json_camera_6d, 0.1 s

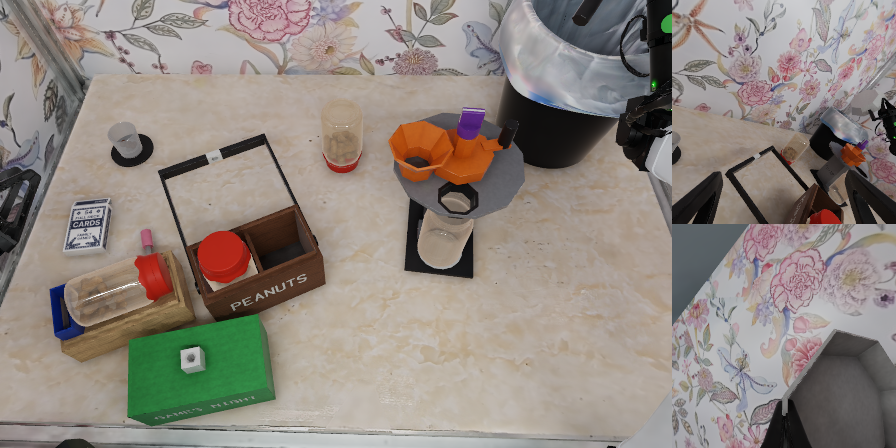R 355 -334 492, -11 -99 -13, 77 -16 62, 3. L -374 -52 562, 53 -77 36, 68 12 -73, 92. Camera 710, -2 -51 -86
{"right": {"position": [0.355, -0.334, 0.492], "rotation": [0.634, 0.031, -0.773, 0.766, -0.161, 0.622], "gripper": 0.003}, "left": {"position": [-0.374, -0.052, 0.562], "rotation": [-0.515, -0.625, -0.586, 0.676, 0.124, -0.726], "gripper": 0.092}}

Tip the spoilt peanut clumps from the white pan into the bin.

{"right": {"position": [0.354, -0.334, 0.477], "rotation": [0.629, 0.053, -0.776, 0.770, -0.187, 0.611], "gripper": 0.000}, "left": {"position": [-0.374, -0.052, 0.562], "rotation": [-0.516, -0.625, -0.586, 0.675, 0.124, -0.727], "gripper": 0.091}}
